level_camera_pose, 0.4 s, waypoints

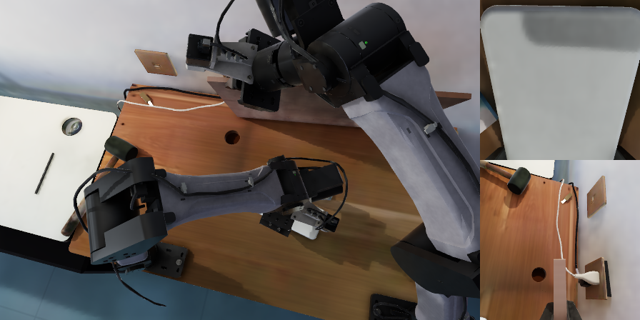R -57 401 278, -64 70 32, 15 -30 94, 9. L 32 697 116, 4 100 2, -43 3 -90, 76. Camera 712, -10 94 33, 99 11 0
R486600319436570532515470594009 L508674279504600502457503410076

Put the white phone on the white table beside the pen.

R486600319436570532515470594006 L498666283504600501466502406036
